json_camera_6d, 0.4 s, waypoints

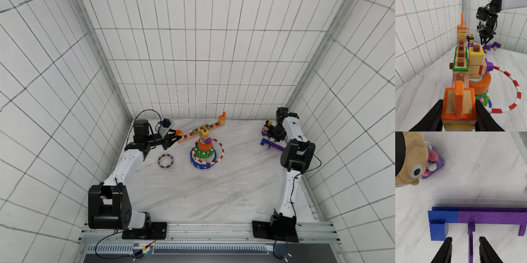R 485 51 1034, 8 51 86, 81 46 -35, 30. L -98 17 795, 85 -19 50, 47 69 -55, 31. Camera 893, 0 -65 -76
{"right": {"position": [0.485, 0.051, 1.034], "rotation": [0.577, -0.725, 0.376, 0.813, 0.464, -0.353], "gripper": 0.030}, "left": {"position": [-0.098, 0.017, 0.795], "rotation": [0.241, -0.701, -0.671, 0.475, 0.688, -0.549], "gripper": 0.031}}

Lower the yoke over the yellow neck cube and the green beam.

{"right": {"position": [0.483, 0.073, 1.040], "rotation": [0.571, -0.698, 0.432, 0.819, 0.443, -0.365], "gripper": 0.029}, "left": {"position": [-0.098, 0.017, 0.794], "rotation": [0.242, -0.698, -0.674, 0.479, 0.690, -0.542], "gripper": 0.000}}
